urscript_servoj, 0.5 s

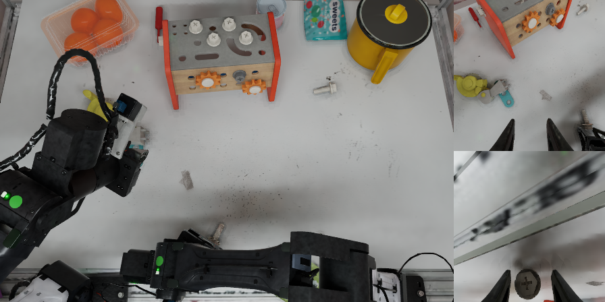R joints 84 123 86 -63 20 -61, 93 43 21, 31 -20 -93, 54 84 0, 43. L joints -29 57 58 -51 1 0, 238 165 228, 54 -33 -78, -51 -86 1, 32. Camera 12 10 876, 33 -1 -94, 0 -100 1
servoj([1.4713, 2.1493, 1.5070, -1.1081, 0.3545, -1.0674]) # right
rq_move(138) # right
servoj([-0.5145, 0.9886, 1.0095, -0.8952, 0.0122, 0.0043]) # left
rq_move(166) # left

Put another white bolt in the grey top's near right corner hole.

servoj([1.4713, 2.1493, 1.5070, -1.1199, 0.3550, -1.0674]) # right
rq_move(148) # right
rq_move(167) # left
